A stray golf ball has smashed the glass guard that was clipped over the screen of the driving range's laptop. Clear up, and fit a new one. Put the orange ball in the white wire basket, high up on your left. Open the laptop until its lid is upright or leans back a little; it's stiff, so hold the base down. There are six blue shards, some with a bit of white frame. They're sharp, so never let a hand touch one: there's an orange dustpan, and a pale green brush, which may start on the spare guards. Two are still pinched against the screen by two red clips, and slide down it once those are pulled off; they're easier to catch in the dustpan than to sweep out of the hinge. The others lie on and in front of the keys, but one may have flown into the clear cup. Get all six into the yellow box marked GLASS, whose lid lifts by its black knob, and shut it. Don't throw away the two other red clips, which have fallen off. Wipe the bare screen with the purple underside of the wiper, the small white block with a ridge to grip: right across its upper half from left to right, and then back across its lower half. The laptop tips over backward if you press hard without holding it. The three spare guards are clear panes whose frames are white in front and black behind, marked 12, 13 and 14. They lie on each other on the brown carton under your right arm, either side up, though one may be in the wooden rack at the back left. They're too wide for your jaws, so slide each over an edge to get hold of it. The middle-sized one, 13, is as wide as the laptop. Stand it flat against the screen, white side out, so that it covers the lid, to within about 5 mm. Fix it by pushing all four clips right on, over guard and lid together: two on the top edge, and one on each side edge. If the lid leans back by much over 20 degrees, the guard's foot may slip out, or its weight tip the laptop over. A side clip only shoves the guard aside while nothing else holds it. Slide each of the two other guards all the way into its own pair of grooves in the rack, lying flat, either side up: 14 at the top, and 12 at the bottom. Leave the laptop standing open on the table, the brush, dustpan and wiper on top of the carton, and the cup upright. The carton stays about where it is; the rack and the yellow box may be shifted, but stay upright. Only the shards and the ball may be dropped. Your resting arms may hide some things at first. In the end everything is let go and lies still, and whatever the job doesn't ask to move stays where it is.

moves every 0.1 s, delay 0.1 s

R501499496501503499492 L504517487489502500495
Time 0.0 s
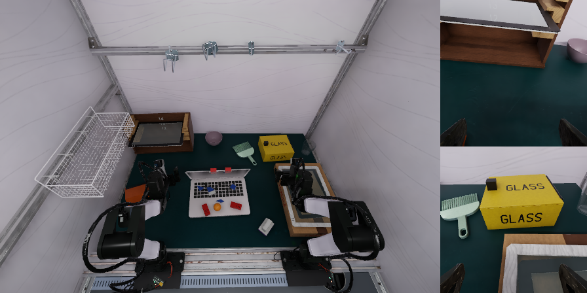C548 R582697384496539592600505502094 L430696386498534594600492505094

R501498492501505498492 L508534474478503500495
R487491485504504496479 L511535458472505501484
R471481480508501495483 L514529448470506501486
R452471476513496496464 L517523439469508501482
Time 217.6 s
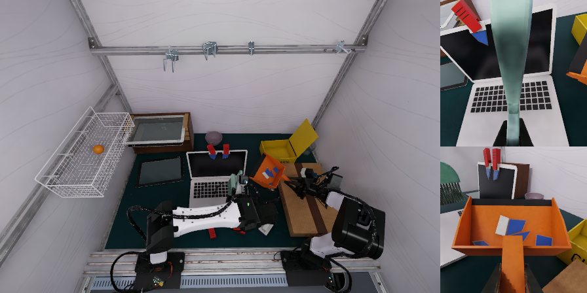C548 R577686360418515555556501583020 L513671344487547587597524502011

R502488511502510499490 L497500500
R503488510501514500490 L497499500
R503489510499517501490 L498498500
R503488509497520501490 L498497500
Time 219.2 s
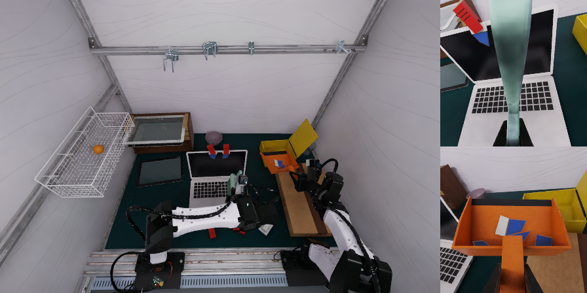C548 R583676367462537585591530527020 L512671344486547587597525502011

R522480518491503514490
R525481518491501516490
R523481517492498517490
R524481518494497516490
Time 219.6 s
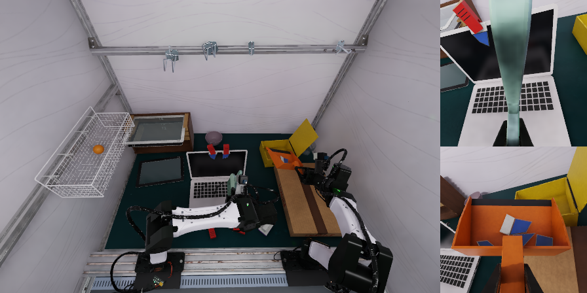C548 R592674371460543581586548517020 L512671344486547587597525502011

R526481519495497515490
R523485517496499511490
R520489514497500506490
R510494510495500501490
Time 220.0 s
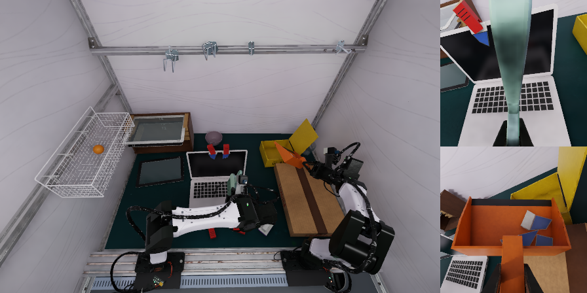C548 R601672376455544578578561510020 L512671344486547587597525502011

R504496509493500496490
R499492513492499491490
R496491516490499487490
R495490519489499485490
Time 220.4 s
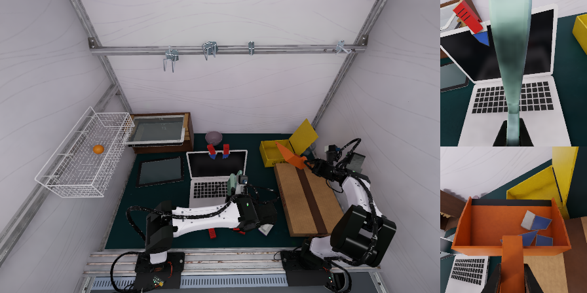C548 R600670377455553572580560505020 L512671344486547587597525502011

R496492519487499484490
R497494518487499485490
R498496518487499485490
R498497516487499485490
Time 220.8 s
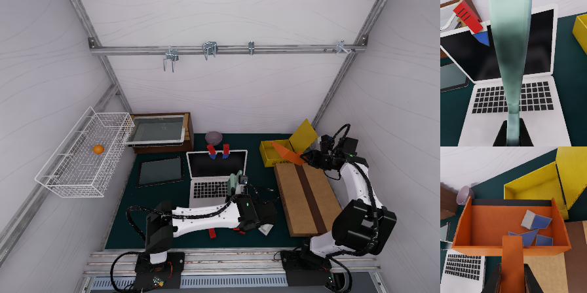C548 R596666383460567563586551500020 L512671344486547587597525502011

R498497516488499485490
R498497515489498486490
R499498514489498486490
R499499514490498487490
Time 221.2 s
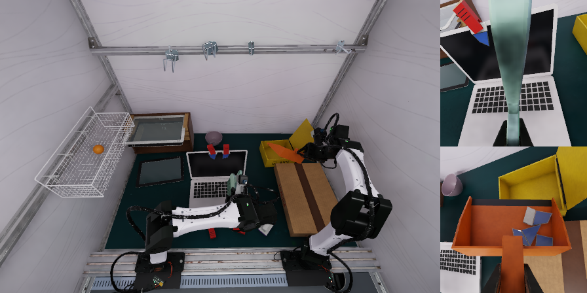C548 R593664387466578552591542497020 L512671344486547587597525502011

R499499513491498487490
R499499512492497488490
R499500513492497489490
R500500512493497489490
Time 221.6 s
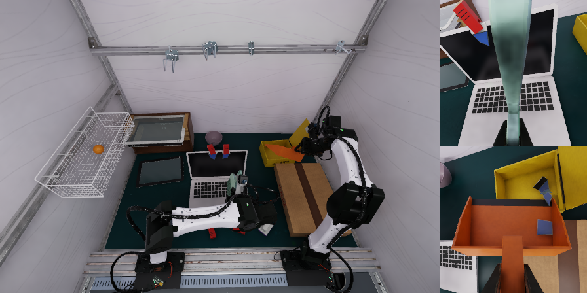C548 R591662390471585543594534497020 L512671344486547587597525502011

R500502510492498490490
R499502509493498490490
R499502511494497490490
R499503510494497491490
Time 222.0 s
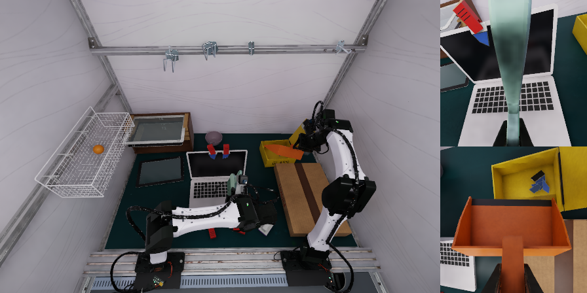C548 R589661393475590536596528497020 L512671344486547587597525502011

R500503508494498492490
R502504506494498492490
R502504505494498493490
R502504508496498494490
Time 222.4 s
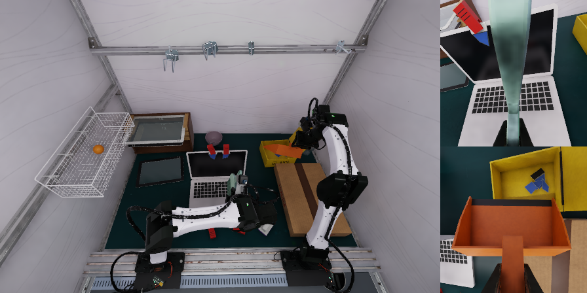C548 R588661395478593531597524498020 L512671344486547587597525502011

R501506510498499494490
R501507511499499495490
R501506513500499495490
R501504514501499496490
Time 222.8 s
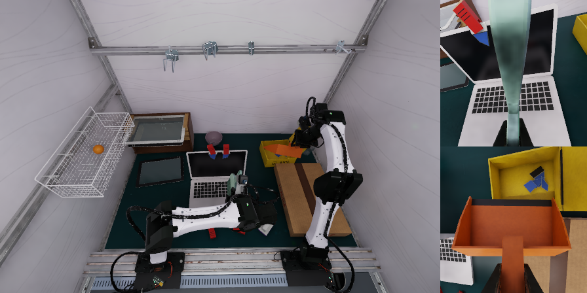C548 R588661396479594529598522498020 L512671344486547587597525502011

R502504512501499496490
R502505508501499496490
R502505507501499496490
R502505507501499496490
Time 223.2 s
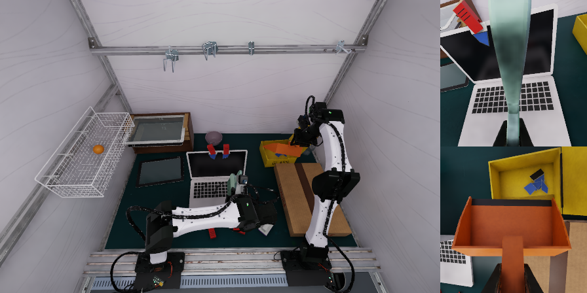C548 R588661397480594529598522498020 L512671344486547587597525502011

R502505507501499496490
R502504507501499497490
R502504507
R502502506
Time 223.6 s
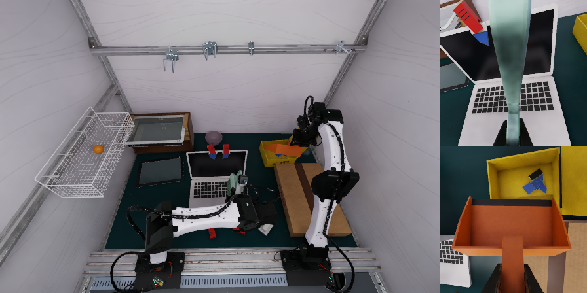C548 R588662398482594528598519499020 L512671344486547587597525502011

R501498505
R500496503
R500497502
hold
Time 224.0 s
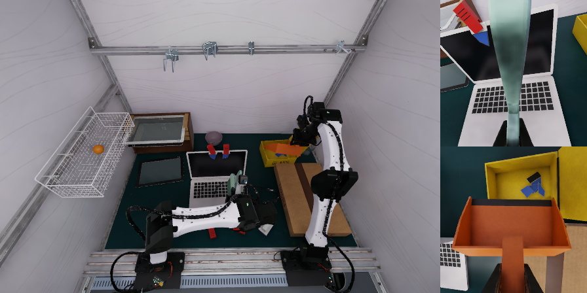C548 R588662399483594530598518499020 L512671344486547587597525502011

hold
hold
R499499500505500500490 L509500499497499494490
R499498502511499499490 L518501497495499488490
R498492495514499498490 L531500496492499481490
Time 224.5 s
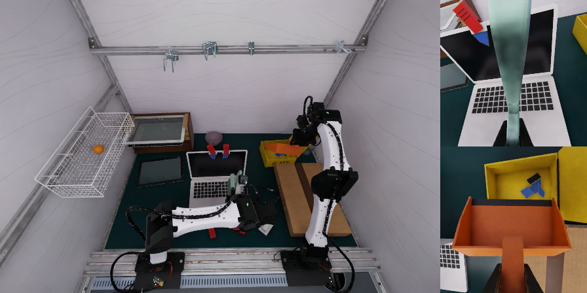C548 R588667399482594528598519499020 L513671344487548587597523502011

R497475492520498498490 L541502495489499477490
R497463488524498497490 L549506494487499475490
R496463483524498497490 L553510494486499474490
R500466478523499496490 L555511493485500474490
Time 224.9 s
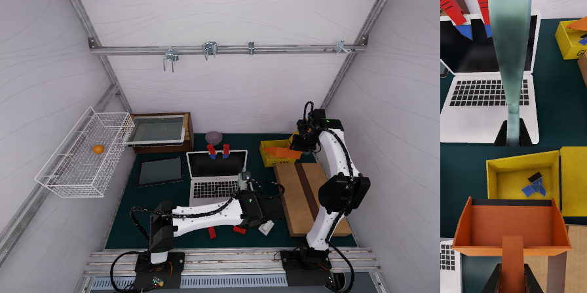C548 R587664392484590540599516503020 L524669343498556583600501502011

R503467475523500496490 L556510492485501474490
R505473484518501497490 L543509493488501480490
R507468484519501496490 L544508493488501480490
R510466484520502495490 L548508493488501479490
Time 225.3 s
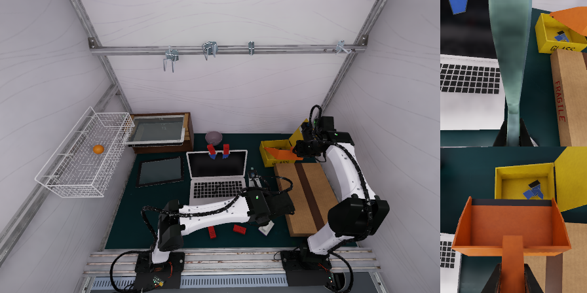C548 R586657384485583554599513507020 L535670341510564576598482502011

R509474484516502496490 L543507494490501481490
R513466482518503495490 L546507494489502480490
R517460483520505495490 L549507493488502479490
R516466485518505495490 L547505494489502481490
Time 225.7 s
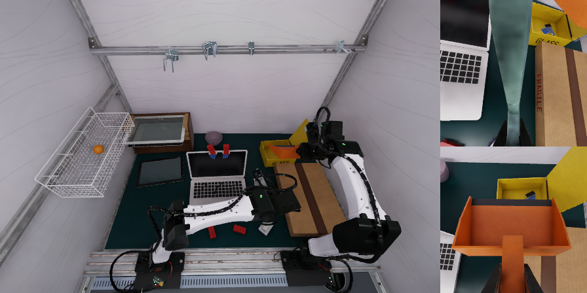C548 R588651377489576564599508507020 L546671340521568570594466504011

R517463483518505495490 L550505493489503479490
R518460482519505495490 L552506492488504478490
R517467485516505496490 L547505493489503480490
R514471487514504496490 L553504493489504478490
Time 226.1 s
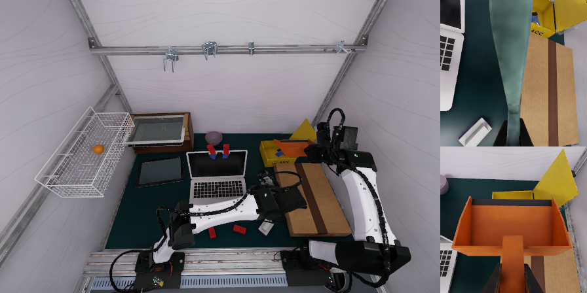C548 R593642371495567574600504503020 L557672338534569564588452506011

R509475490511503497490 L556503493488505477490
R508482494509503498490 L551502494489505479490
R506487497507502498490 L554502493489505478490
R505489498506502498490 L557501492488506477490
